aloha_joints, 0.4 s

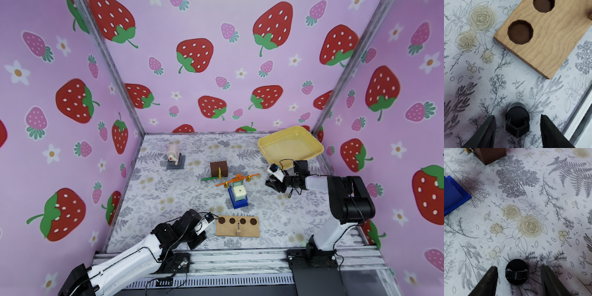R joints 0 101 43 0 -40 -45, 361 -199 39, 42 64 -65, 84 -55 0, 46. L joints -49 39 15 -36 3 7, 110 160 36, 26 -41 -87, -84 -55 0, 48. Camera -128 76 911, 64 -2 -77, -3 -100 0
[-0.857, 0.686, 0.261, -0.635, 0.055, 0.125, 0.53, -0.002, 1.757, 0.752, -0.003, -0.692, -0.790, 0.52]

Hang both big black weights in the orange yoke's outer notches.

[-0.858, 0.684, 0.262, -0.629, 0.050, 0.127, 0.29, 0.011, 1.758, 0.756, -0.002, -0.692, -0.791, 0.28]
